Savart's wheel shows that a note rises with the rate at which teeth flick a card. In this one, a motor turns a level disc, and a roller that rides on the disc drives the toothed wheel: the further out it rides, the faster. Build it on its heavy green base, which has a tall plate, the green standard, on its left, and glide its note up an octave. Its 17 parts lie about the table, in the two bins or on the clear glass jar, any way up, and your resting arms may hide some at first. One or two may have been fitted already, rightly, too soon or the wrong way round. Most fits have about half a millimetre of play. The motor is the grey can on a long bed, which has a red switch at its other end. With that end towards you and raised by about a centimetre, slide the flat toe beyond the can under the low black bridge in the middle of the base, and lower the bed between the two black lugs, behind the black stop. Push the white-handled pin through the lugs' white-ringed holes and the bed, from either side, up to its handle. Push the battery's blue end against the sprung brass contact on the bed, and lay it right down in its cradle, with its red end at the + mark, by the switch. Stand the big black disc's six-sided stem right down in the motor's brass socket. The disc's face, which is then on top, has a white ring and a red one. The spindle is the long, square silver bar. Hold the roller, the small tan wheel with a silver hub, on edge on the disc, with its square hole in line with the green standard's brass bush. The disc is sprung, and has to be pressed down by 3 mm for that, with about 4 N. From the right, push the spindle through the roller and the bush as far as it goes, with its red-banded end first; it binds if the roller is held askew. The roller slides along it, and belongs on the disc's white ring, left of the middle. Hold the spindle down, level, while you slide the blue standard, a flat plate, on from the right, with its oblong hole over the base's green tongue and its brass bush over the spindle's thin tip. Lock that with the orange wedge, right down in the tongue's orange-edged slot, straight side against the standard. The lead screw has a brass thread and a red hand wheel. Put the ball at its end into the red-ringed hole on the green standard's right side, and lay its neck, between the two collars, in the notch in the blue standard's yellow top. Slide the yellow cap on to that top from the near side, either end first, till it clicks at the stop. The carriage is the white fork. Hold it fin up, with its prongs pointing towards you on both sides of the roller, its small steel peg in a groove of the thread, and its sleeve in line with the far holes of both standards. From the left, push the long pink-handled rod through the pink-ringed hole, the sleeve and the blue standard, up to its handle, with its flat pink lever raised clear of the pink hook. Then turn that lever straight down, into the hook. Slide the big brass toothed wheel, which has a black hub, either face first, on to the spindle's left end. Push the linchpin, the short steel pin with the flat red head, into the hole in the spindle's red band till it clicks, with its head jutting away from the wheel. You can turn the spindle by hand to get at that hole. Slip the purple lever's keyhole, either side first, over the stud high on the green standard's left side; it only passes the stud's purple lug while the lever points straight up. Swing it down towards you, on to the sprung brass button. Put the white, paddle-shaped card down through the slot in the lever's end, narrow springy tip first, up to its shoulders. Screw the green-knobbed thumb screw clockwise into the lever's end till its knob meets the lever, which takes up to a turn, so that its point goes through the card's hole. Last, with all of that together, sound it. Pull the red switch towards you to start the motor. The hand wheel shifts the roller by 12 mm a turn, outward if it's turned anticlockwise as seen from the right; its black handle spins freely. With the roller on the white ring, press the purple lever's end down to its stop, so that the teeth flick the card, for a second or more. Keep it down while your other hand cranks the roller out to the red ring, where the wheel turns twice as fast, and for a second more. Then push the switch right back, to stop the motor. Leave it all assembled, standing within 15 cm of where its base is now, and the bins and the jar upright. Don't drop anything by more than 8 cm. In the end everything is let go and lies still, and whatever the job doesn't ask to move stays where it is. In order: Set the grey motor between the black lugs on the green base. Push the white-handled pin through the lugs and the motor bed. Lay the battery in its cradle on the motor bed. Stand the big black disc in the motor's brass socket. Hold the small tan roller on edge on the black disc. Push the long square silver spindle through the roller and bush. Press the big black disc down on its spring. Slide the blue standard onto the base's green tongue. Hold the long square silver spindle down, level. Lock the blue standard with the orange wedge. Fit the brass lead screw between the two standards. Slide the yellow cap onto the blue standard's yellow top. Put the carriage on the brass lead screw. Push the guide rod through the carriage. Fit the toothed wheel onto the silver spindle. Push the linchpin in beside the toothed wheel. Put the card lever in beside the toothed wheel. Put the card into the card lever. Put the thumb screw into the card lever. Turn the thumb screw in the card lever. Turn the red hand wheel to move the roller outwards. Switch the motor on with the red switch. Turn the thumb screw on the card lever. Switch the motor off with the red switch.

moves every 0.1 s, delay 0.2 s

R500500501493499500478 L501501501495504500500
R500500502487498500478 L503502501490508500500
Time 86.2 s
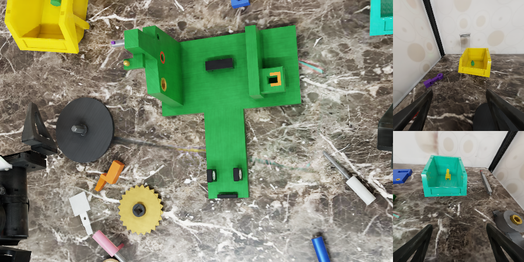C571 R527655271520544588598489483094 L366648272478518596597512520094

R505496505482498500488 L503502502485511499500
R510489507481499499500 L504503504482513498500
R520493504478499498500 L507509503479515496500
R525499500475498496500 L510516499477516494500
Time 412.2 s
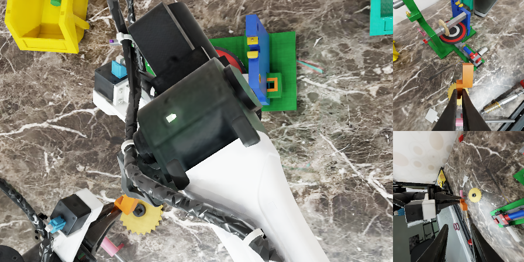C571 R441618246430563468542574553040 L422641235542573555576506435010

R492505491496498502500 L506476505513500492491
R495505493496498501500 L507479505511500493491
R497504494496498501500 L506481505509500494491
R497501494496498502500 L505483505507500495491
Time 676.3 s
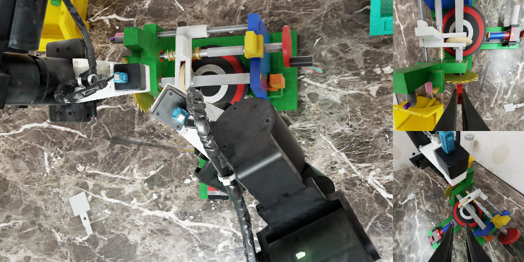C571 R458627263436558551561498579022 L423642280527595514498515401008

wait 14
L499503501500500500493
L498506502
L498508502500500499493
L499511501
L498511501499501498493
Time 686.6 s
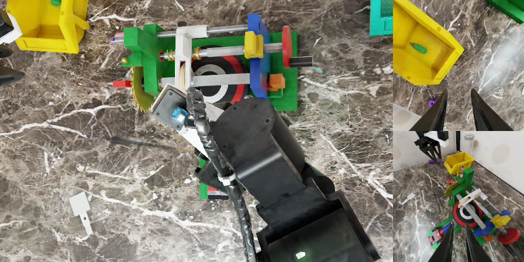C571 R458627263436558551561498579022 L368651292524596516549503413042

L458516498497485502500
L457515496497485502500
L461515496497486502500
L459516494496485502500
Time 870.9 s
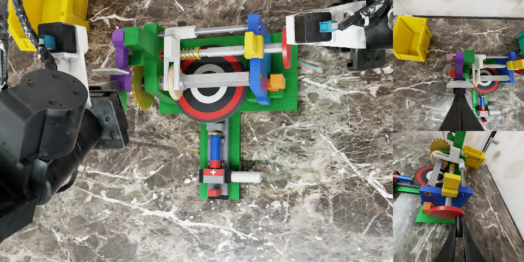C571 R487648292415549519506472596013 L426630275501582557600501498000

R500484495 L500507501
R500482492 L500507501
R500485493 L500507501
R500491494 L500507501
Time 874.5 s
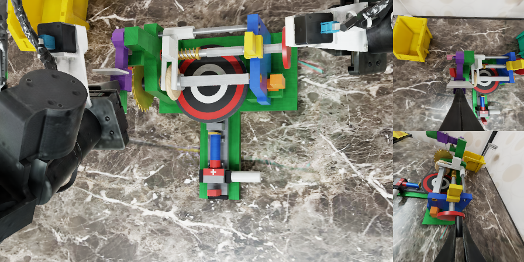C571 R487643289414548518506474596013 L426630275501582557600500498000

L500507501
L500507501
L500507501
L500507501
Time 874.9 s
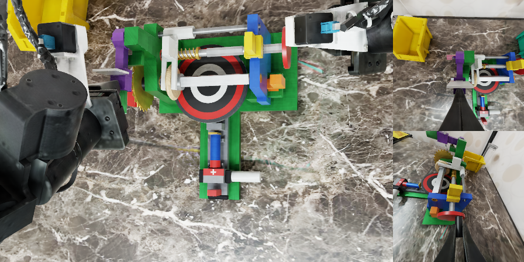C571 R487643289414548518506474596013 L426630275501582557600500498000

L500507501
L500507501
L500507501
L500507501
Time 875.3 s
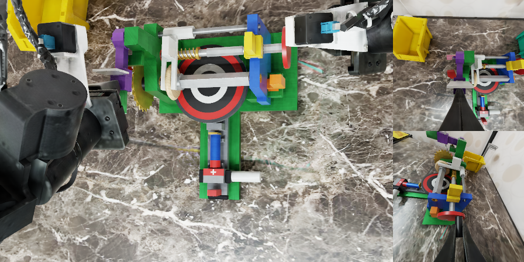C571 R487643289414548518506474596013 L426630275501582557600500498000

L500507501
L500507501
L500507500
L501508497
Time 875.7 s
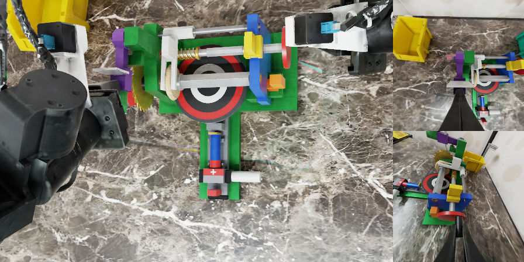C571 R487643289414547518506474596013 L426630276501582558600500498000

L501508496497500502500
L501507496497500502500
L501507496497500502500
L500507496497500501500
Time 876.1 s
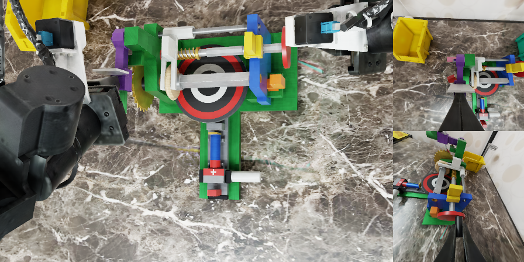C571 R487643289414547518506474596013 L426630277501581558600500499000

L501507495497500501500
L501507495497500501500
L501507495497500501500
L501507495497500501500
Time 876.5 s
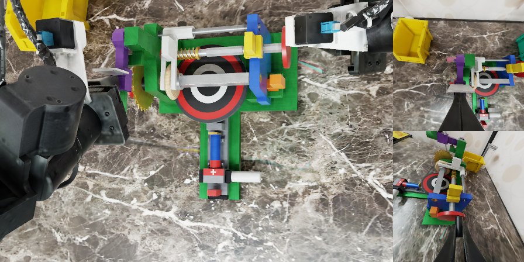C571 R487643289414547518506473596013 L426630277501581559600500499000

L500507496497500501500
L499507496497500501500
L499507496497500501500
L500507496497500501500
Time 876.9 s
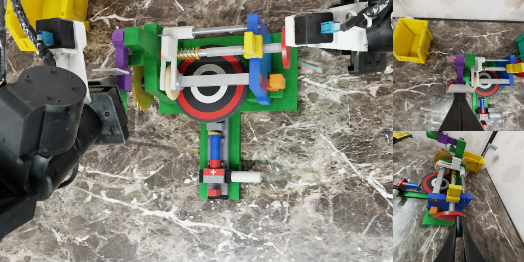C571 R487643289414547519506473596013 L426630277501581559600500499000

L500507495497500501500
L500507495497500501500
L500507496497500501500
L500507496497500501500
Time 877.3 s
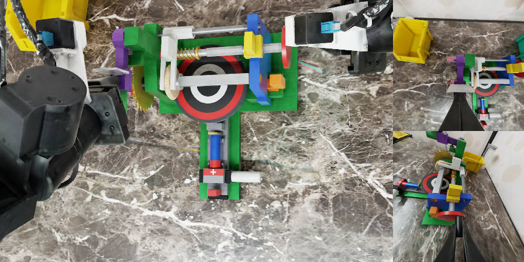C571 R487643289414547519506473596013 L426630277501581559600500499000

L500507496497500501500
L500507496497500501500
L500507496497500501500
L499507496497500501500
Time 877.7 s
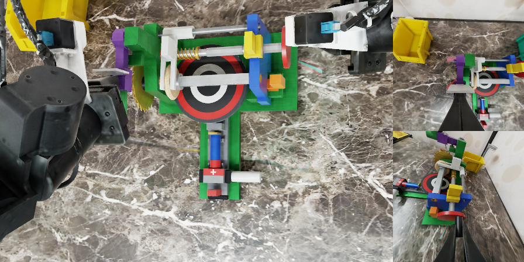C571 R487643290414547519506473596013 L426630277501581559600500499000

L499506496497500501500
L500507496497500501500
L500506496497500501500
L500506496497500501500
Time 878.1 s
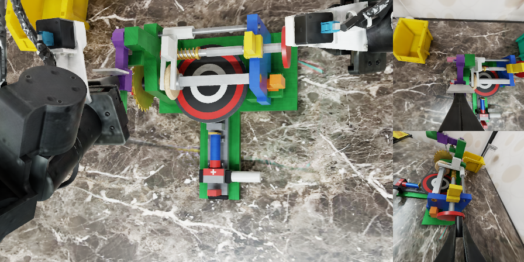C571 R487643289414547519506473596013 L426630277501581559600500499000

L499506496497500501500
R500497497 L500506496
R500495493 L500506496
R500494490 L500506496
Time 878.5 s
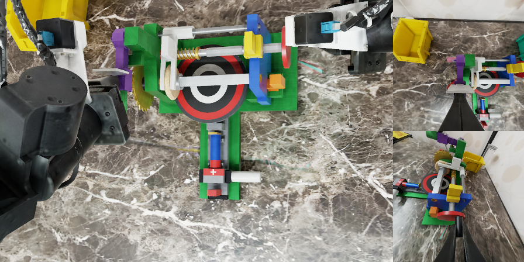C571 R487643289414547519506473596013 L426630277500581559600500499000

R500494486 L500506496
R500495484 L500506496
R500497484 L500506496
R500499486 L500506496
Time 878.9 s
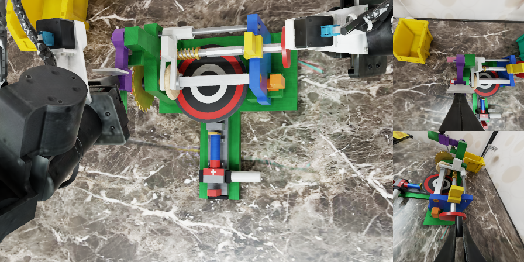C571 R487642287414547519506473596013 L426630277500581559600500499000

R500501487 L500506496
R500503487 L500506496
R500504486 L500506496
R500504487 L500506496
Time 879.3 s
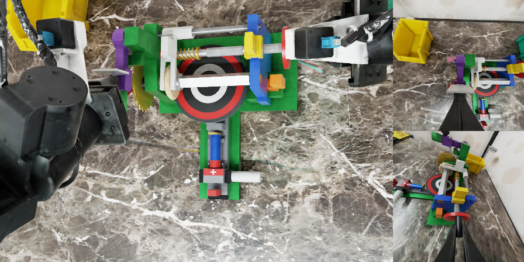C571 R487642286414547520506471596013 L426630277500581559600500499000

R500503489497499499490 L500506496
R500503490497499499490 L500506496
R500503490497500499490 L500506496
R500503491497499499490 L500506496
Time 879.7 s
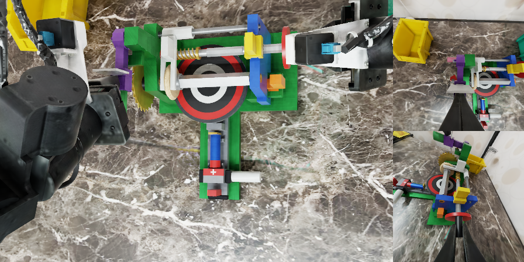C571 R487643285414546520506470595013 L426630277500581559600501499000

R500503490496500499490 L500506496497501500500
R500503491497500500490 L500506496497501500500
R500502492 L501506495497501500500
R500502495 L501506495497501500500
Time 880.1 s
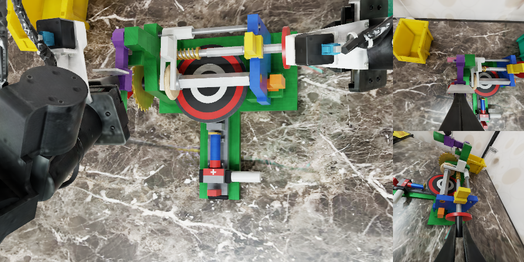C571 R487643284414547520506471595013 L426630277500581559600501499000

L501506495497501500500
L501507495497501500500
L501506495497501500500
L501506495497501500500
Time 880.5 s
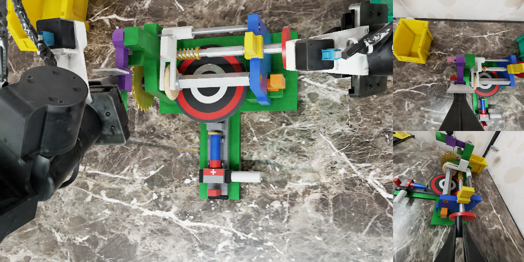C571 R487643283414547519506472596013 L426630277500581559600501499000

L501506495497501500500
L501506495497501500500
L501506495497501500500
L501506495497501500500
